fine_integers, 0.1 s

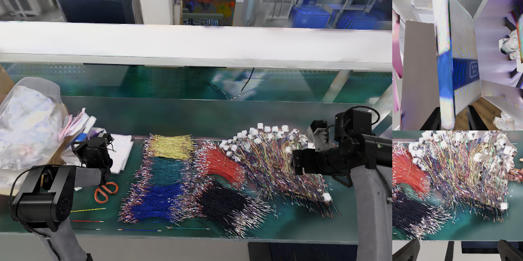R 276 -355 303, 46 -1 -89, -1 -100 1, 92. L 441 474 147, 52 84 -13, -7 -11 -99, 32. Camera -70 -17 820, 68 0 -74, 2 -100 2
27589,-35458,30282,30407,-197,7464,9200,44084,47381,14707,-16487,4704,-4126,3218

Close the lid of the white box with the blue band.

27577,-35454,30290,30406,-194,7465,9200,43743,46508,12225,-16466,4921,-3879,2716
